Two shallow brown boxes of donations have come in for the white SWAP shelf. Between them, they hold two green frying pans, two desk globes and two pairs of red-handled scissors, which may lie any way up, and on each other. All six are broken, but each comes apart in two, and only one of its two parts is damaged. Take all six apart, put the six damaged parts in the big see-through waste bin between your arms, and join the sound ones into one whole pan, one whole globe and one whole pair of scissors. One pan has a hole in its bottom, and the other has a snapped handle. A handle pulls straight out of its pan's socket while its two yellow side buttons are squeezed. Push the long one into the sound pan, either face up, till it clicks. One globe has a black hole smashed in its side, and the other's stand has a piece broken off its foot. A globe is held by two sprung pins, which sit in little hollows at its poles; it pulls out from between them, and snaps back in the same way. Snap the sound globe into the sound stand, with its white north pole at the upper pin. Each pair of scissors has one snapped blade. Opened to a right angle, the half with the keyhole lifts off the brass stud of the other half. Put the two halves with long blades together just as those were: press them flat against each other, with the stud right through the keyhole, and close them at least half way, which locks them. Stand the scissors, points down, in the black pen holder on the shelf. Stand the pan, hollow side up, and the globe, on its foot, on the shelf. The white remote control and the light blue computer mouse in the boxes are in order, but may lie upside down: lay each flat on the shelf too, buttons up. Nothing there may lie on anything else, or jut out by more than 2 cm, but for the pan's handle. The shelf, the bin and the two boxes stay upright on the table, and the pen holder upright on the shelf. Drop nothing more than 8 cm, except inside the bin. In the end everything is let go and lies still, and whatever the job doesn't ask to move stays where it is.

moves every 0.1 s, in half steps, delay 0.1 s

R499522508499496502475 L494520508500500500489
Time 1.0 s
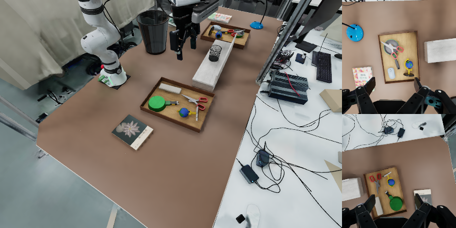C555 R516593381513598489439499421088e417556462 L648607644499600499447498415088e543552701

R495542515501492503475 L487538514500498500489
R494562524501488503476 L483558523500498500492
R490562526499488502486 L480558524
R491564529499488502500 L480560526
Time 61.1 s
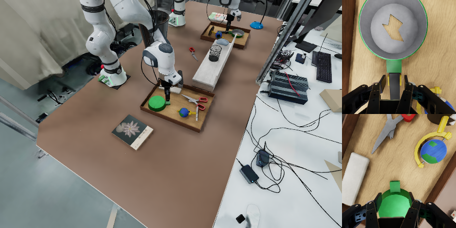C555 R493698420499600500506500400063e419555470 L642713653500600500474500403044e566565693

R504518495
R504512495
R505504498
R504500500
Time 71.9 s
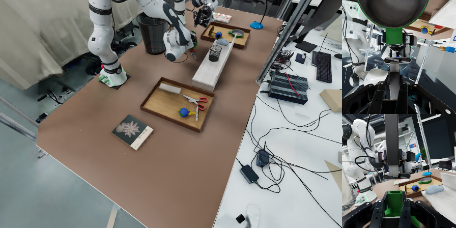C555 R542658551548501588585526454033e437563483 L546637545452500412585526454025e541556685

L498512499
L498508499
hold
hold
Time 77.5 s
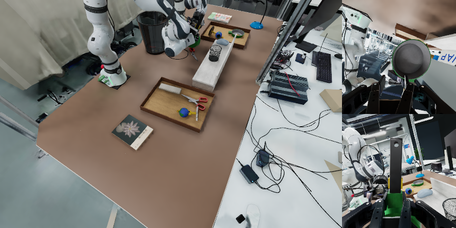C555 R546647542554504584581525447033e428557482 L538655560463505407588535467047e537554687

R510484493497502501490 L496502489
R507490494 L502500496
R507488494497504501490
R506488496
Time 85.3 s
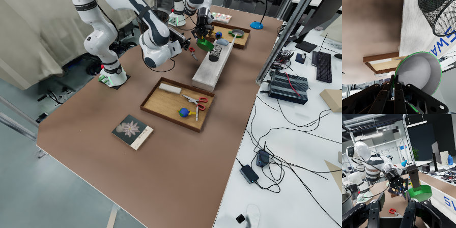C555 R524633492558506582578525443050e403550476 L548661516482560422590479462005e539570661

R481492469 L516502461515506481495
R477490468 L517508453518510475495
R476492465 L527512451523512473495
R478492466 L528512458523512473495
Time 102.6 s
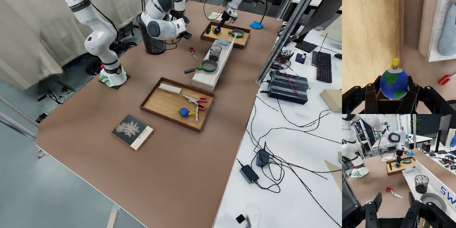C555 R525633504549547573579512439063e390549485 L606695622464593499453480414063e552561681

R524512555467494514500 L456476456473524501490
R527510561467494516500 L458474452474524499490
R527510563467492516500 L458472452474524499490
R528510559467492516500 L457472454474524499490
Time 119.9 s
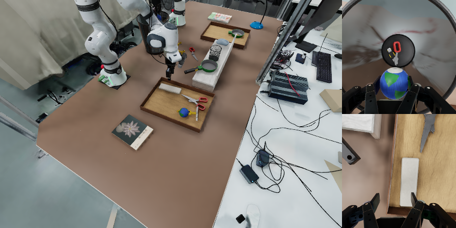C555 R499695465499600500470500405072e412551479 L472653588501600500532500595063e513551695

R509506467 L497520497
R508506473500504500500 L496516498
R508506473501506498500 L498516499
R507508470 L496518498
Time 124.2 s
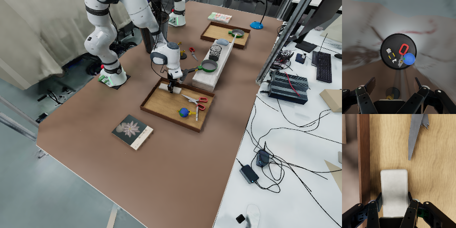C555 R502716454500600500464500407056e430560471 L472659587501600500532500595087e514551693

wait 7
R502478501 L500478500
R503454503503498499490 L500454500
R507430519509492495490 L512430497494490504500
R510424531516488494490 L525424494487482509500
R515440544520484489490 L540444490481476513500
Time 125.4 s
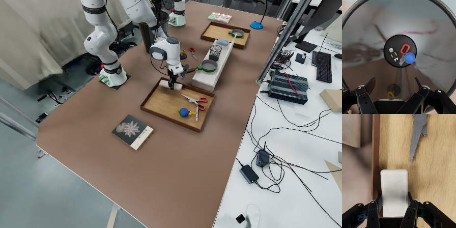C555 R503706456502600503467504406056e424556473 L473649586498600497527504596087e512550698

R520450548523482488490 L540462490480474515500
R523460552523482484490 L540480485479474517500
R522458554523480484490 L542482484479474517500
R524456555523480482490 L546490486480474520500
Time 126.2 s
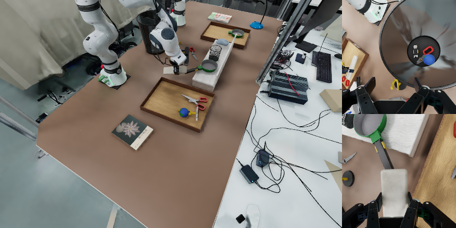C555 R512687477519592535498536407056e412551479 L491639579481591464484533593087e507550718

R525458555521484479490 L547502484482476525500
R528460554520484476490 L545502483484478526500
R528462554520484476490 L546502481484480526500
R528462559520484476490 L544502480485480528500
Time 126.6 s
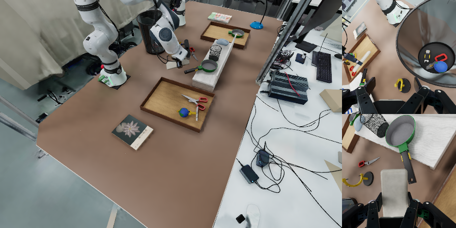C555 R517679488527582550516547413056e410551480 L502638575473582449461539583087e509550720

R529462557520484476490 L545502479484480530500
R529464557519486473490 L547502479485482528500
R529464557519486473490 L545500479485484528500
R529466557519486473490 L543500478486484531500
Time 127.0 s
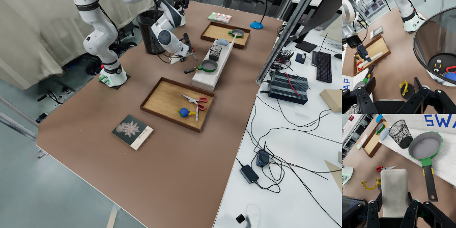C555 R522671500534570563534553423056e410551481 L513638572466569436441537572087e514549718

R531466558517486473490 L544502476487486534500
R532468556517488473490 L546506477487486534500
R531468558517490473490 L546508477487486534500
R532466556517492473490 L543512478487488534500
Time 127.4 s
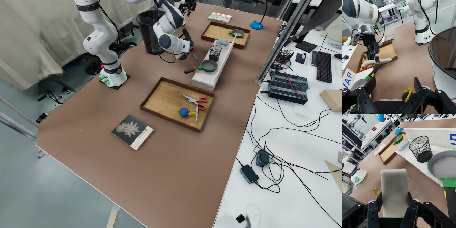C555 R527664512539555574552554433056e412551481 L523639568460554426425526560087e518549713

R532466556516492470490 L540514479487490534500
R531466558516492470490 L545518479487490534500
R532468556516494470490 L542520480487490534500
R533468554516494470490 L540524481488492536500
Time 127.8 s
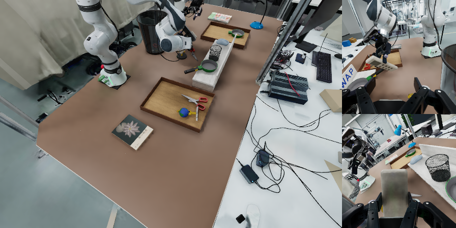C555 R532657524543537582566548443056e415552480 L532642564456537418415511551087e523549705

R532466556516496470490 L540528481488492536500
R531468553515496472490 L540532481489494534500
R527472547512498473490 L537530482490496533500
R518484528508500482490 L521518488493500521500
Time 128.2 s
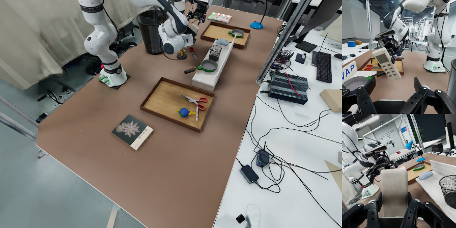C555 R538650535546519587577539450056e421554480 L540648561454518413411492546087e530551693

R516486523507500485490 L519516487494500519500
R515482524507500485490 L517514486495500522500
R517482525508500488490 L519520487495500522500
R514492517505500489490 L511516485495500515500
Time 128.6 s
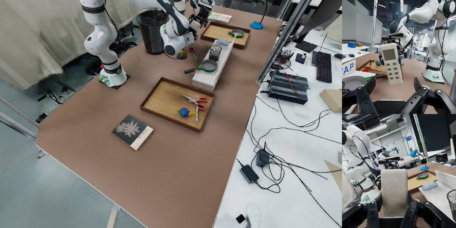C555 R540647540547510588582533453056e424555479 L545651559453507412413481545087e535555685

R513490515505500489490 L500504480498500510500
R514490513506502492490 L497504481499500508500
R510492511503502493490 L500508485499502508500
R508492510503500493490 L498506486
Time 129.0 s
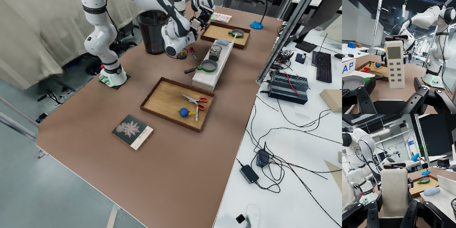C555 R542646543547505588583529453056e426557479 L546653556453502412414475545087e538557680

R510490511503500493490 L496502485
R512492512505500494490 L492500483
R511494509502502495490 L492502488
R506496505 L495504491
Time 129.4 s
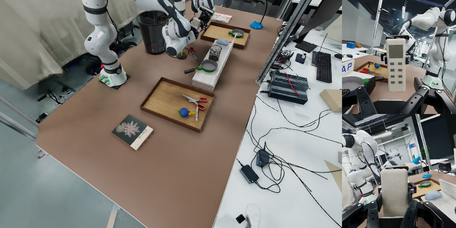C555 R543644546547502588585527454056e428557479 L545653554452501412415475546087e539559678

R504498500 L497504497
L499502497
hold
hold
hold
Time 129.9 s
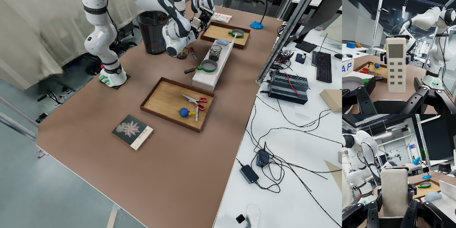C555 R543644546547501588585526454056e428557479 L545653554453501412415475546087e539559677

hold
hold
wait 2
L490502484497500503484
L481502469491498505484
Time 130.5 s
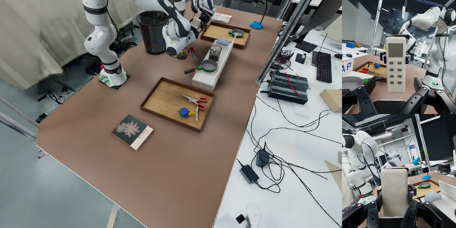C555 R543644546548501588585526454056e428557479 L545653553452500412415474546085e539559676

L476504461492496503488
L480504467495498502500
L490496478
L495498482
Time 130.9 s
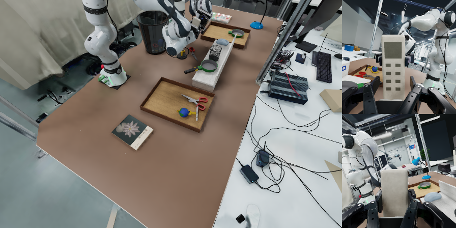C555 R543644546548501588585526454056e428557479 L540653547453495412416474547071e540562672

L494500484
L490500482
L493502486
L495502487
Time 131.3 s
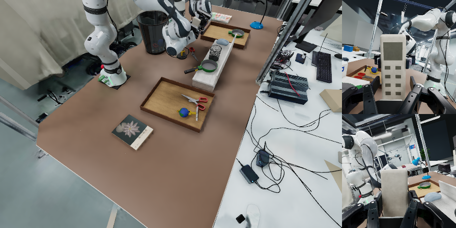C555 R543644546548501588585526454056e428557479 L539653544453495412416474547071e539563671

L495500487
L494498484
L496500489
L500500496
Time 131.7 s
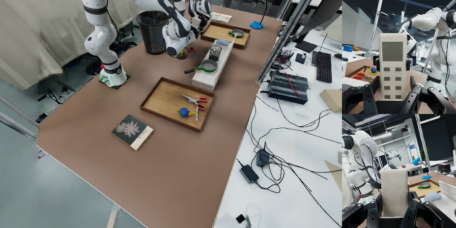C555 R543644546548501588585526454056e428557479 L538653541453495412416474547071e539563670

hold
hold
hold
L500500500500498500460
L500500500500498500460
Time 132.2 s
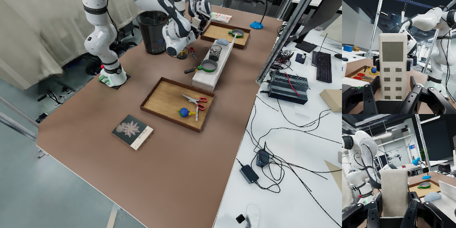C555 R543644546548501588585526454056e428557479 L538653541453495412415474547069e539563669

L498500499500498500460
L497500501500500500460
L497500501500500500460
L497500501500500500460
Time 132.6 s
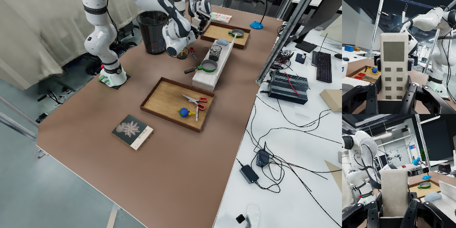C555 R543644546548501588585526454056e428557479 L538653541454495412415474546057e539563669

hold
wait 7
R500500500500500500527
R500500500500500500527
R500500500500500500527
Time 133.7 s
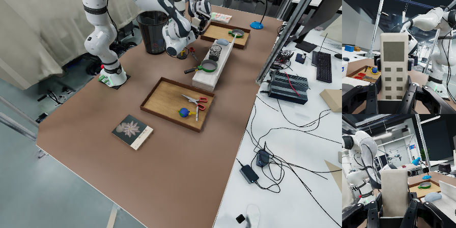C555 R543644546548501588585526454059e428557479 L538653541454495412415474546057e539563669

R499502502500500500520
R497502501500498500512 L509498500
L504498500
hold
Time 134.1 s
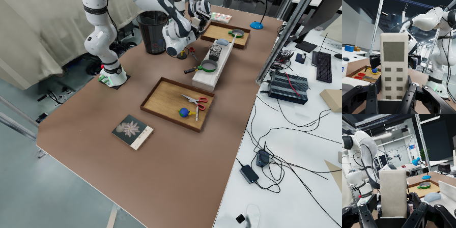C555 R544644546548501588585526454083e428557479 L538653541454495412415474546057e539563669

hold
hold
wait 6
R491502481
R481502460499502502500
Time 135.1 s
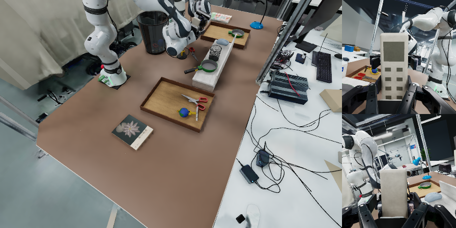C555 R543644545547501588585526454083e428557479 L538653541454495412415474546057e539563670

R473504439499504506500 L512504517503500499490
R469504438496504509500 L526506534507500499490
R475510438492504512500 L547512537521500496490
R481516436491504516500 L551516528533500495490
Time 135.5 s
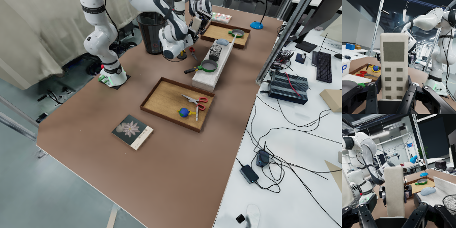C555 R539645535549504587583529452083e424556478 L540654544454497411415473545057e539562671

R483520435491506520500 L551516512538500493490
R485518436490508522500 L549518509537500495490
R487520437487510523500 L552522511537498495490
R487520437487510523500 L553522509538496493490
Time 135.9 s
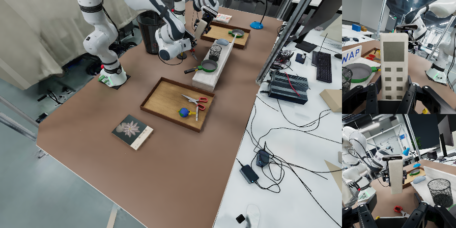C555 R536650520552518584575537446083e418553477 L553659549455524414413465536057e538559677

R487520437488510521500 L550520510538496493490
R485520436489510519500 L549520509538496493490
R485520436489512519500 L552520511536496492490
R485520436490512522500 L552522511536494492490
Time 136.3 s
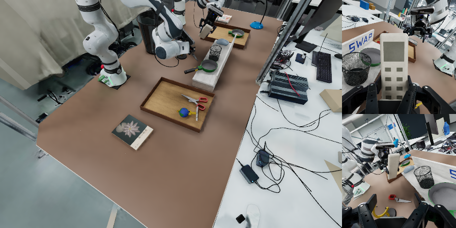C555 R534654506554532578564543437083e413552478 L564663551459549423411461523057e537558678

R487520437490512522500 L550522510538492493490
R488520435489512519500 L550524510539492491490
R488520435489514519500 L552522511537492491490
R487520437489514519500 L555522510537492491490
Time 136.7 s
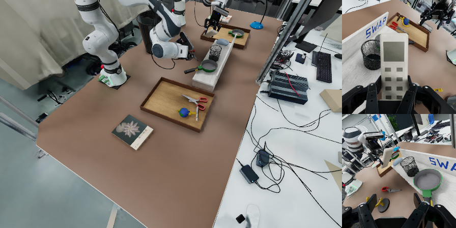C555 R532659493555546570551547428083e410551478 L575667553467570436408463507057e538559676

R484520438489514519500 L554522511537490491490
R485520436489514519500 L553520509537490491490
R485520436489516519500 L548524511535490490490
R488520435490516517500 L550526510536490488490
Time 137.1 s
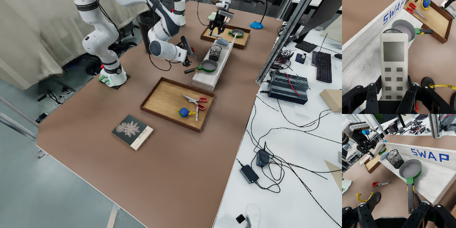C555 R529664479555559560536548420083e409551478 L586671556476586455405469491057e538562671

R489520438490516517500 L542532508534488487490
R488520435490516517500 L537536506534488487490
R489520436488516517500 L528546506535488485490
R489522436488516517500 L526550505535488485490
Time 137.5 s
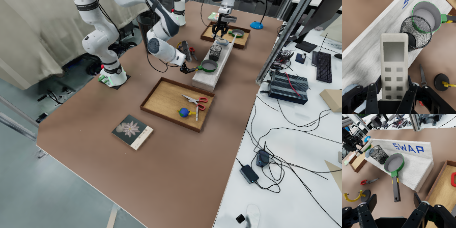C555 R527668465553570548520545413083e408551477 L595679558487596476404482477057e539567664

R489522436488516517500 L519552502530490487490
R490522434489518515500 L519554502527492488490
R488520433489518515500 L514550502519494491490
R488522435489518515500 L507544499512496492490
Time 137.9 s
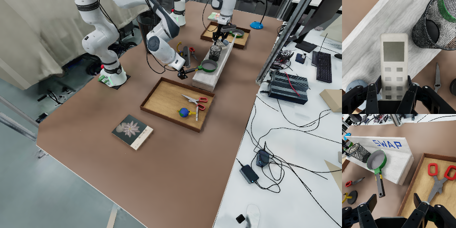C555 R524673451550579536504539408083e410551475 L599690560497600496405496468057e538576654

R489520436489518515500 L503536499506498496490
R490522434489520515500 L504532500
R490522434489520515500 L502528496
R490520434488520512500 L499526497
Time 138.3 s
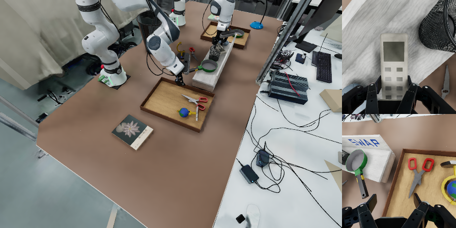C555 R522677438545586523487531406083e412552473 L600697560500600501406500467057e538581650

R489520436488518512500 L497514497
R488522435486520511500 L499506497
R488522433486520511500
R490520434486520511500
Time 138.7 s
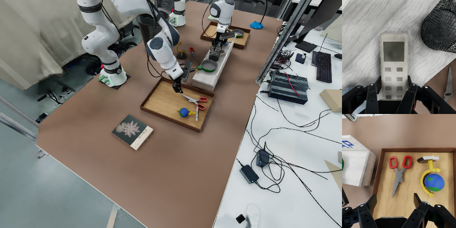C555 R519682424540591509472521407083e415553470 L600700560500600501406500467057e538582649

R490520434489520510500
R491520432487520509500 L496500498
R489520436487520509500
R492518446487518509500
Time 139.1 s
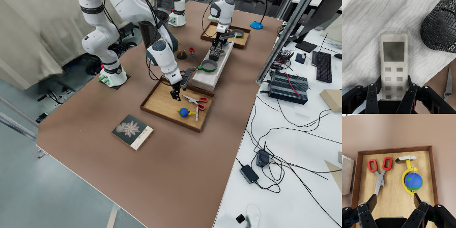C555 R517686410533594495457511410083e419555466 L600700559500600501406500467057e538582649

R499508469491510505500
R499508473493508501500
R497510472493510501500
R497512472494508504500
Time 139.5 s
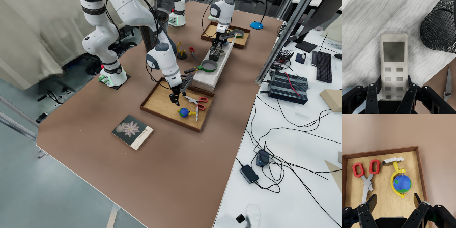C555 R516689402529595487449504414083e423557464 L599700559499600500406500467057e538582649

R503514484497504503500
R505510489498504499500
R502512490
R504510491498502499500
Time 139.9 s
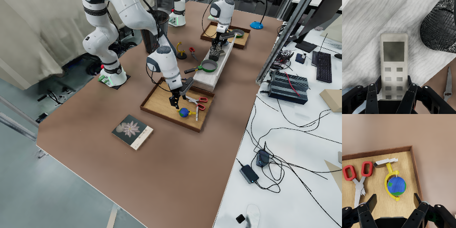C555 R515692399527595484446501416083e426559463 L599700559499600501406500467057e538582649

R505510494
R504510495
R503512497
R505508498
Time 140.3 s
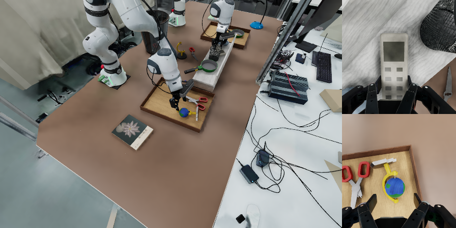C555 R516694398527595483446500416083e428560462 L599700559499600501406500467057e538582649

R505502498
hold
hold
hold
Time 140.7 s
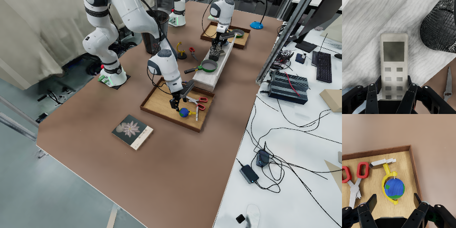C555 R516695397527595483446500416083e428561461 L599700559500600501406500467057e538582649

hold
hold
hold
R505516502497502497500 L500500500500500500514
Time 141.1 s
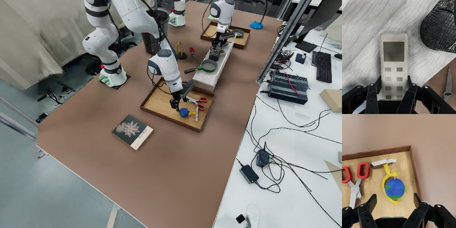C555 R516695397527595483446500416083e429561461 L599700559500600501406500467057e538582649

R509532504494502493500 L500500500500500500514
R513548501494500493500 L500500500500500500514
R512548499496500494500 L500500500500500500508
R507524494
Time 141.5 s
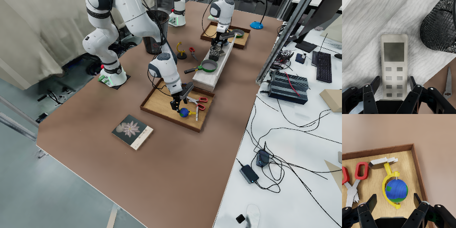C555 R518701398530593480445500416083e432563460 L599700559500600500406500467071e538582649

R509518495
R511518496
R509522495
R507520494
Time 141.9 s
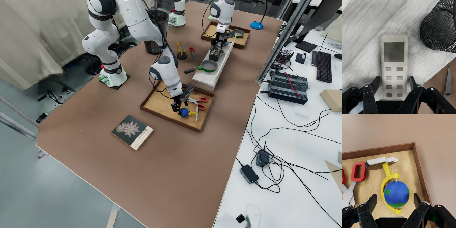C555 R519706397532593480445500416083e435566457 L599700559500600500406500467071e538582649

R506514496
R508514497
R506512496
R506512496
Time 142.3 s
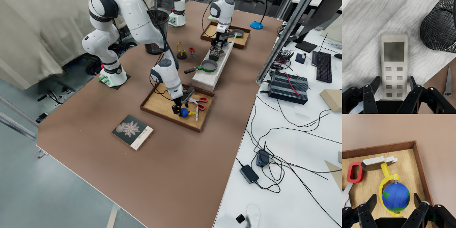C555 R520709396532593480445500416083e437569455 L599700559500600500406500467071e538582649

R506512496
R504514495
R503510497
hold
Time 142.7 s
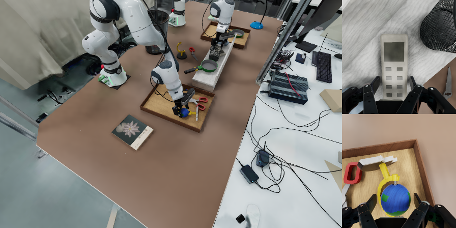C555 R521711396532593480445500416083e439570454 L599700559500600500406500467071e538582649

hold
hold
R500500500498500499460
R500500500498500499460
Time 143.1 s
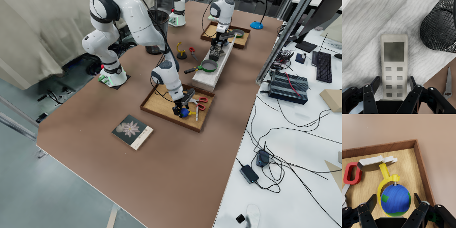C555 R521711396532593480445500416082e439570454 L599700559500600500406500467071e538582649

R500502500500500500460
R500502500500500500460
R501500498500500500460
R500500500500500500460
